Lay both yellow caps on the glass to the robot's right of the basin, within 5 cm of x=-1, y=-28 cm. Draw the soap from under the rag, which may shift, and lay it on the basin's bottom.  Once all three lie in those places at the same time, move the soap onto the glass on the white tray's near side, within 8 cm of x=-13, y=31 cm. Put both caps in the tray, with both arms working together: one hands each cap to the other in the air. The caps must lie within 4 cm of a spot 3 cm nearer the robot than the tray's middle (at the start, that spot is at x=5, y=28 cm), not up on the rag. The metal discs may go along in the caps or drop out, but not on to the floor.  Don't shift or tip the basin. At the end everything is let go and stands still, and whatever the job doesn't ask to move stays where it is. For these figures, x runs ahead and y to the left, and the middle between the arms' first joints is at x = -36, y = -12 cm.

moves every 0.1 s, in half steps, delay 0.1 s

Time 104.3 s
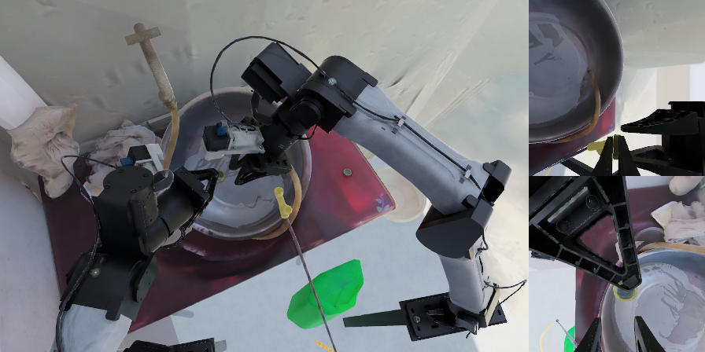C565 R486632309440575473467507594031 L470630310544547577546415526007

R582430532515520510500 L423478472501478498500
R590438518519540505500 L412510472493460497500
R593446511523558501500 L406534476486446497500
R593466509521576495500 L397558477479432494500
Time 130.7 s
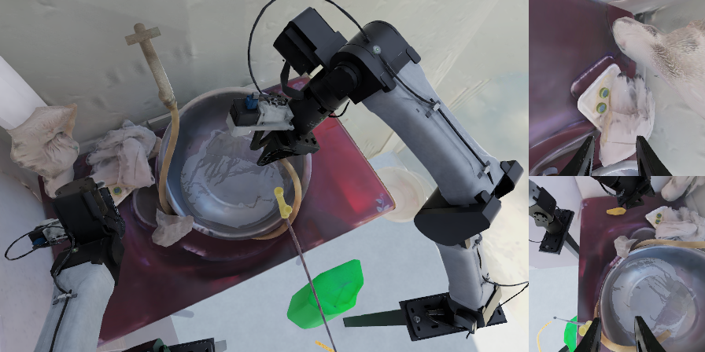C565 R493621312436572475465502594031 L405665309454565560479426564040

hold
hold
hold
hold
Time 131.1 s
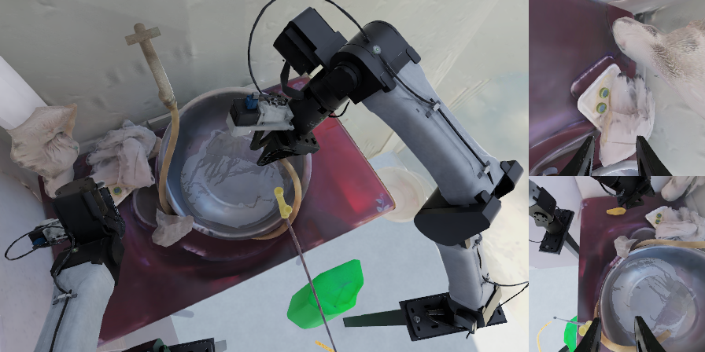C565 R493621312436572475465502594031 L405665309454565560479426564040

done
